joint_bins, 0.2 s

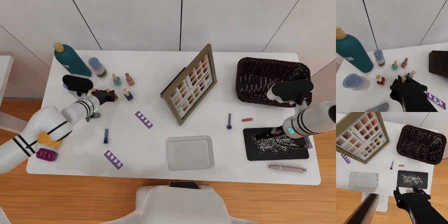R joints 32 85 -81 -108 62 126 26, 278 -298 201, 4 1 -100, 18 -98 0, 62. L joints -29 -72 -45 -91 145 -36 -47, 466 277 101, 62 -12 -77, -19 -98 0, 17. Camera 145 4 850, 31 4 -95, 3 -100 -3

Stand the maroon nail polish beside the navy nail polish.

128 128 128 128 128 128 128 255 128 111 128 151 140 136 127 0
